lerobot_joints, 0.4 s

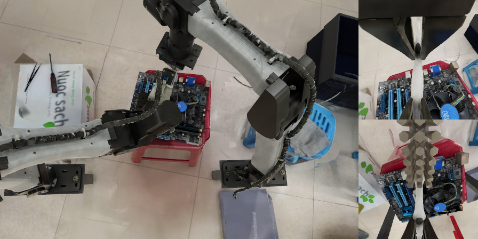R joints 40 117 109 -84 -1 65, 293 -64 606, -4 0 -100, -43 -90 2, 11. L joints -70 93 48 4 -39 -27, 233 -35 587, 78 -35 -52, -42 -91 -2, 11. Camera -6 -1 1219, 23 -10 -97, -3 -99 10
{"right_j1.pos": 39.7, "right_j2.pos": 116.7, "right_j3.pos": 108.6, "right_j4.pos": -83.5, "right_j5.pos": -1.1, "right_j6.pos": 64.9, "right_grip.pos": 12, "left_j1.pos": -70.4, "left_j2.pos": 92.5, "left_j3.pos": 47.8, "left_j4.pos": 3.6, "left_j5.pos": -38.5, "left_j6.pos": -26.9, "left_grip.pos": 12}

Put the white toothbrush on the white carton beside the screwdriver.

{"right_j1.pos": 39.8, "right_j2.pos": 116.7, "right_j3.pos": 108.5, "right_j4.pos": -83.4, "right_j5.pos": -1.7, "right_j6.pos": 64.8, "right_grip.pos": 0, "left_j1.pos": -70.3, "left_j2.pos": 92.8, "left_j3.pos": 47.8, "left_j4.pos": 4.2, "left_j5.pos": -38.3, "left_j6.pos": -26.9, "left_grip.pos": 0}
